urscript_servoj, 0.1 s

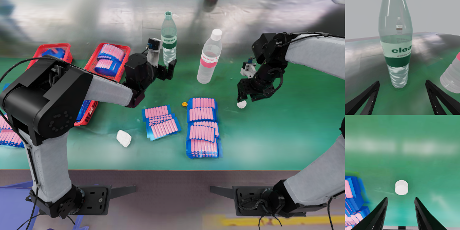R joints 3 112 81 -61 0 0, 351 -292 51, -3 -1 -100, 5 -100 1, 54. L joints -28 130 66 53 0 -1, 523 32 94, 87 -46 -18, -46 -89 1, 94. Camera 58 -6 553, 41 1 -91, 0 -100 -1
servoj([0.0505, 1.9560, 1.4081, -1.0588, 0.0074, -0.0009]) # right
rq_move(110) # right
servoj([-0.4887, 2.2619, 1.1591, 0.9238, -0.0034, -0.0126]) # left
rq_move(2) # left

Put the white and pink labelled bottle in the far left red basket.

servoj([0.0514, 1.9191, 1.4198, -1.0911, 0.0074, 0.0001]) # right
servoj([-0.5499, 2.1519, 1.0316, 1.0119, -0.0039, -0.0104]) # left
rq_move(1) # left
